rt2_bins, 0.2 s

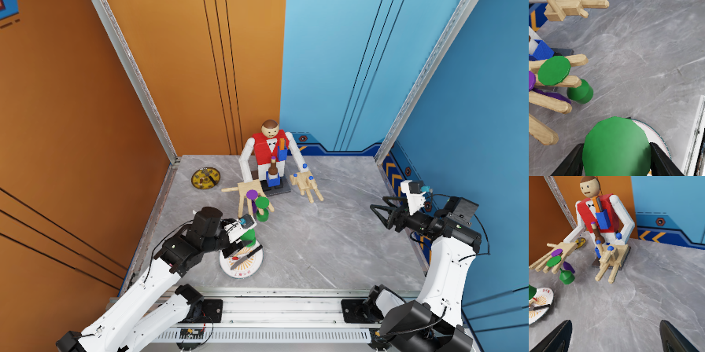R 255 -310 296, 75 60 -30, 55 -80 -23, 74. L 190 124 210, 44 -63 -64, -88 -44 -17, 55. Camera -123 55 885, 64 1 -77, 0 -100 -1

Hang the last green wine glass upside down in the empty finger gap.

0 126 114 124 112 110 123 53 141 132 121 131 149 142 217
